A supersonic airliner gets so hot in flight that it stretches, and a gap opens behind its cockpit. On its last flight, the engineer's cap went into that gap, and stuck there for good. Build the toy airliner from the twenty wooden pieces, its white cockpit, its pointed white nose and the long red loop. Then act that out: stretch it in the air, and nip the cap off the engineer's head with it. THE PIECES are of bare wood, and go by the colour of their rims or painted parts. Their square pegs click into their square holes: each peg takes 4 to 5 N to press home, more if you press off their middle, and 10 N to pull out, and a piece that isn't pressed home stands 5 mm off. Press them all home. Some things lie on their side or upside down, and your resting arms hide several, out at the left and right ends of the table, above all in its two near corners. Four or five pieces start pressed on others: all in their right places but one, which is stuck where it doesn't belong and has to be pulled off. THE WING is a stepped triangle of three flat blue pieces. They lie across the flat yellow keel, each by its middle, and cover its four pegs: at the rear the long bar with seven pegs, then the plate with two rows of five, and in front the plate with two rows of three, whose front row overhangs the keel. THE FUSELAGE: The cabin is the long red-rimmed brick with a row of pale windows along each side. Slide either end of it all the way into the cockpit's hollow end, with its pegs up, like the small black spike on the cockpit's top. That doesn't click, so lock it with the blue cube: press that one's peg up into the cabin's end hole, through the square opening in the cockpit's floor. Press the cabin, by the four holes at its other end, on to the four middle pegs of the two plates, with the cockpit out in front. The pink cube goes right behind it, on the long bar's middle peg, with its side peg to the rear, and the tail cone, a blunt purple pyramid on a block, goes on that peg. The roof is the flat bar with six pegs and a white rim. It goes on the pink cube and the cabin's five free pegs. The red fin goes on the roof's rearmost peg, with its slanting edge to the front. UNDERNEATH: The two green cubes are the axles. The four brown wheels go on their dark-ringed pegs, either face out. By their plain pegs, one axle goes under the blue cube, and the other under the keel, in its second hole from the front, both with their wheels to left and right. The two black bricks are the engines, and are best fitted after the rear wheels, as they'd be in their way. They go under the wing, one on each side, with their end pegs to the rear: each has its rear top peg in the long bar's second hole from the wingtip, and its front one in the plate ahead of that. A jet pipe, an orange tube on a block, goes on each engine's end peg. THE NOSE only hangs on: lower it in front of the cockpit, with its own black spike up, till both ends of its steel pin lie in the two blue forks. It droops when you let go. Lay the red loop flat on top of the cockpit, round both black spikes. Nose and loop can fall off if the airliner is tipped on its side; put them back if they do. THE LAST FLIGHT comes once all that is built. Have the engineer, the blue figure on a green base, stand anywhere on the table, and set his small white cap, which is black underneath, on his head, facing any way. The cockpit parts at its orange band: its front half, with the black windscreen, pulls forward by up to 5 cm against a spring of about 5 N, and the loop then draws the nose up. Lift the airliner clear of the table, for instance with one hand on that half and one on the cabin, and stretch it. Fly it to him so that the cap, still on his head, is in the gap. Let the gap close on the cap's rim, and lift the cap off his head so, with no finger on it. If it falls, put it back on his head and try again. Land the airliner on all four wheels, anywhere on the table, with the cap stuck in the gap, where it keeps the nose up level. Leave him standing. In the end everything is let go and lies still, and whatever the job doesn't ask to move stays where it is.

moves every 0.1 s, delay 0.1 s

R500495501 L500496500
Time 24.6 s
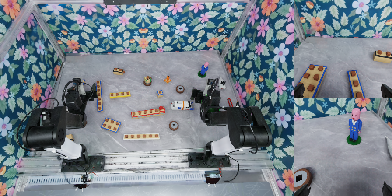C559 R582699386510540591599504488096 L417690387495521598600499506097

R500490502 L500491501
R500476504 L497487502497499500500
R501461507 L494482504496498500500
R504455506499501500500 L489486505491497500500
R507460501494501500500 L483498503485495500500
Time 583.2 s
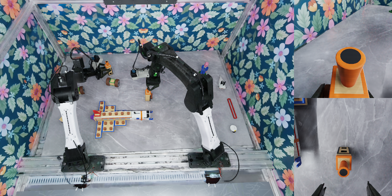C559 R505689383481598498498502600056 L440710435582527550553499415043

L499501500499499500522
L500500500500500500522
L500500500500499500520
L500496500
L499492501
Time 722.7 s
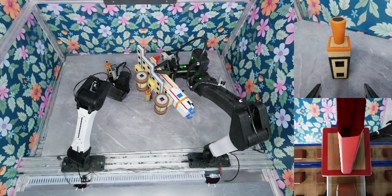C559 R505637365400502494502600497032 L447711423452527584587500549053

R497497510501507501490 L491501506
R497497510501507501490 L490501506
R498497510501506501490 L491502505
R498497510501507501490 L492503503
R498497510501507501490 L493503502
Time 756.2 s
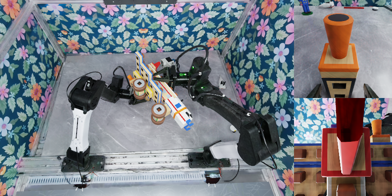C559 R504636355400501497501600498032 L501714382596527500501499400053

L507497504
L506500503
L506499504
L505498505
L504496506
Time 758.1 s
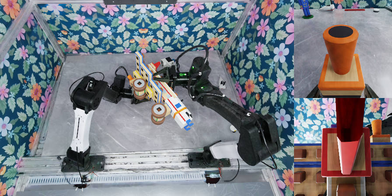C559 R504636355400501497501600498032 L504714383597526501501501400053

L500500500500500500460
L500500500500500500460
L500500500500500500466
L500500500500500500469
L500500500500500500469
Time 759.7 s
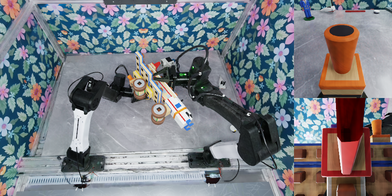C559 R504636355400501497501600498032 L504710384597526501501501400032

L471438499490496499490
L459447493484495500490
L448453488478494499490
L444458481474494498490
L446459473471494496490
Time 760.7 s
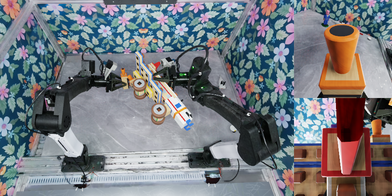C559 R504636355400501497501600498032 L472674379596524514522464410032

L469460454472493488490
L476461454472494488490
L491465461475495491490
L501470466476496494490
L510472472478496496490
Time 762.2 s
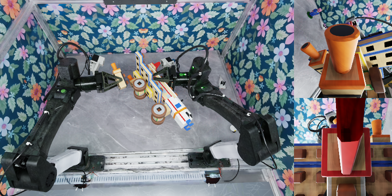C559 R504636355400501497501600498032 L475637355595516526524408470032

L507453478482492481490
L507455480484494481490
L508457483486495482490
L509472494488496486490
L508485502491496491490
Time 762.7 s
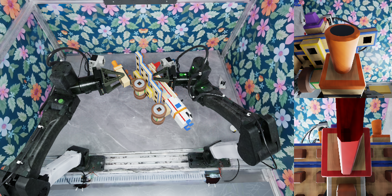C559 R504636355400501497501600498032 L480622347596502528505401491032

L505494507493496494490
L504497508496497497490
L503496506499497497490
L504494504502498498490
L504491502504498498490
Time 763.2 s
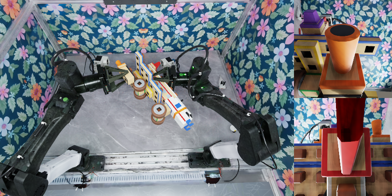C559 R504636355400501497501600498032 L484622350595501530500400503032

L503490501504498498490
L502490501504498498490
L500490500504498499490
L499490500504498499490
L499490499504498499490
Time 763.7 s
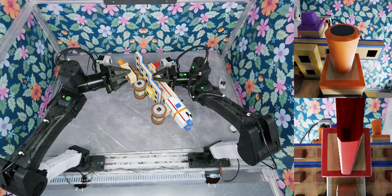C559 R504636355400501497501600498032 L486623351595500530499400503032

L498490498504498499490
L498490498504498499490
L497490498504499499490
L497490498504499499490
L497490498504499499490
L497490498504499499490
L497490498504499499490
L497490498504498499490
L497490498504498499490
L497490497505499499490
L497490497505499499490
L497490497504499499490
L497490497504499499490
L497490497504499499490
L497490497505499499490
L497490497505499499490
L497490497504499499490
L497490497504499499490
L497490497504499499490
L497490497504499499490
L497490497504499499490
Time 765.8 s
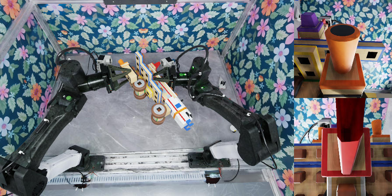C559 R504636355400501497501600498032 L486623351595500531499400503032

L498491497504499499490
L498493497504499499490
L499496498
L499497499
L499498500
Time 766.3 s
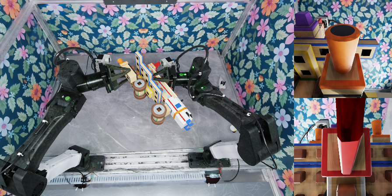C559 R504636355400501497501600498032 L485621350595499531499400501032

L499498499
L502497502502500499490
L504497504502501498490
L506497506502502498490
L506498505
L506498504
L506496502
L506496502
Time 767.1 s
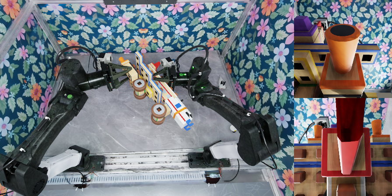C559 R504636355400501497501600498032 L487621352595498530498400500032

L506498503
L504499503
L504499503
L503498503
L502498502
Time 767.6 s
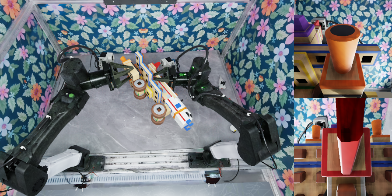C559 R504636355400501497501600498032 L488620353596498529498400500032

L502498503
L502499502
L502499502
L502499502
L502499502
L502499502
L502499502
L502499502
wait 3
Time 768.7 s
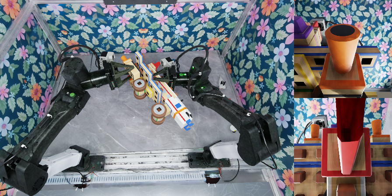C559 R504636355400501497501600498032 L489620353596497530497400500032

hold
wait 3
R499500498
R497500496500499500490
R495500495500498500490
R495500494
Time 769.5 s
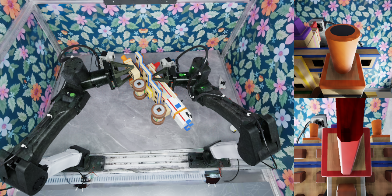C559 R504636355400501497501600498032 L489620353595497530497400499032

R495500493500497500490
R494501492500497500490
R496501494
R497501494
R499501496
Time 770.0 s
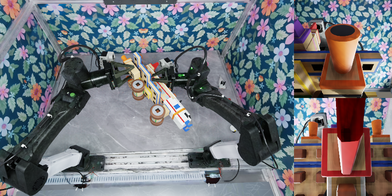C559 R502636354400501496501600498032 L489620353595497530497400499032

R501501499500499500490
R502501499
hold
hold
hold
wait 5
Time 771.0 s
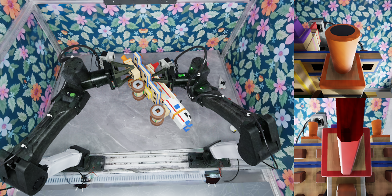C559 R502636354400501496501600498032 L489620353596497529497400499032

hold
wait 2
R497500493500496500490 L502503503499498500490
R495500485501493500490 L505505506499496501490
R495500486501493500490 L504505507499496501490
R494500481502490500490 L505507509498496502490
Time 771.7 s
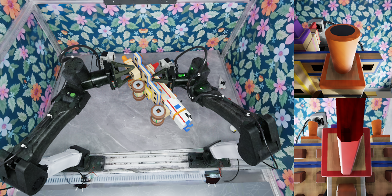C559 R503636354400501495501600498032 L489620353595497530497400499032

R492499476503488500490 L506509510497496502490
R491499472503486500490 L507510512497496502490
R491500472503486500490 L506511511497496502490
R490500469503485500490 L505512512497496502490
R490499466504483500490 L505513512496496502490
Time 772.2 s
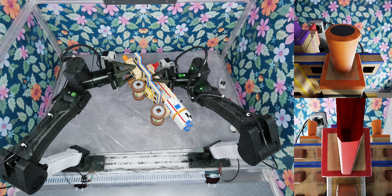C559 R503636354400501496501600497032 L490620354595497530497400500032

R490498464505482500490 L504513512497496502490
R489497461505480500490 L505514513497496502490
R488497459505479500490 L505515514496496502490
R488497459505479500490 L505514514496496502490
R489497459506479500490 L505513513497496502490
R489497459505479500490 L504512512497496502490
R488497459505479500490 L504512512497496502490
R488497459505479500490 L504512512497496502490
R489497459505479500490 L504513512497496502490
R489497459505479500490 L504512512497496502490
R488497459505479500490 L504513512497496502490
R489499465504482500490 L504511512497497502490
R490501471503486499490 L504508511498497501490
R492502478502489499490 L503506508499498501490
R494502485502492499490 L502503505
R495502490501495498490 L502502505500499500490
R496502494500497498490 L501501504
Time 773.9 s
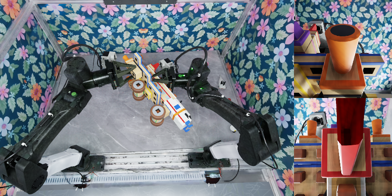C559 R503637354400501496501600497032 L490620354595498530498400501032

R497502497500498498490 L501499502501499500490
R497502497 L501499502
R498502500500500498490 L500498501
R499502502499501498490 L500497500502500499490
R500503505499502498490 L499496499
R501503508499504498490 L499495498
R502503510498505498490 L499494498
R501503509498505498490 L499494497
R501503508498504498490 L499494497
R501503508498504498490 L499494498
R501503508498504498490 L499494498
R501503508498504498490 L499494498
R501503508498504498490 L499494497
R500503507499504498490 L499494497
R500503507498503499490 L499494498503500499490
R500503507498503499490 L499494498503500499490
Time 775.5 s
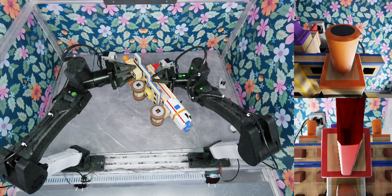C559 R503637354400502496502600497032 L490621354595498530498400501032

R500502507498503499490 L499494498503500499490
R500502507498503499490 L499494498503500499490
R500502507498503499490 L499494498503500499490
R500503507498503499490 L499494498503500499490
R500503507498503499490 L499494498
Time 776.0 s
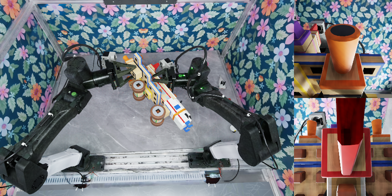C559 R503637354400502496502600498032 L490621354595498530498400501032

R500502507498503499490 L499494497
R500503506498503499490 L499494497
R500503506498503499490 L499494498
R500503506498503499490 L499495498
R500503506497503499490 L499495498
R500503506497503500490 L499495497
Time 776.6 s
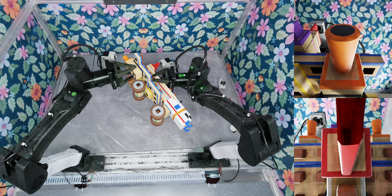C559 R503637354400502496502600499032 L490620354595498530498400500032

R500503506497503500490 L499495497
R500503506497503500490 L499495497
R500503506497503500490 L499495498
R500503506497503500490 L499495498
R500503506497503500490 L499495497
R499504503497502500490 L499496497
R498504500498500500490 L499497497501499499490
R498504499 L499498497
R498505499 L499499499500499500522
R498505499 L499501501500500500522
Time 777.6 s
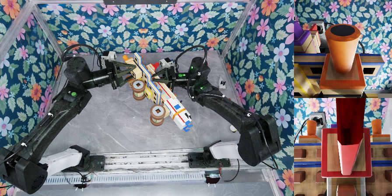C559 R503636354400502496502600499032 L490620354595498531498400500033

R498506499 L499501501500500500520
R498504496 L500506502
R498503495499496500490 L501508502497500501500
R498503494499496500490 L502508502497500501500
R498503494499496500490 L502508502497500502500
R498503494500496500490 L501508502497500502500
R498503494500496500490 L501508502497500502500
R498503494500496500490 L501508502497500501500
R498503494500496500490 L501508502497501501500
R498503494500496500490 L501508502497500502500
R498503495500496500490 L501508501497501502500
R498503495500497500490 L501508501497500501500
R499503496 L501508502497500501500
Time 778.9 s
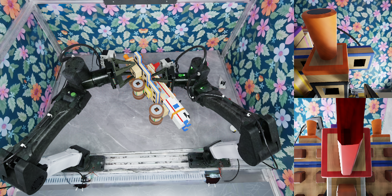C559 R503637355400502498502600497032 L490618353595496531497400497054

R499502496 L501508502497500501500
R500502496 L501507502497500501500
R500503496 L501508501497501501500
R500503496 L501508501497501501500
R499502496 L501507501497501501500
R499502496 L502507501497500501500
R500503496 L502507501497500501500
R500502496 L501507502497500501500
R500503496 L500508502497500501500
R499502496 L501507502497500501500
R500503496 L501508501497501501500
R500503496 L501508502497501501500
R500502496 L498508501497500501500
R499502496 L495508500497500501500
R499503496 L489508497497500501500
R500503496 L482508495497500502500
R500503496 L474509492497500501500
R500504496 L471510490496501501500
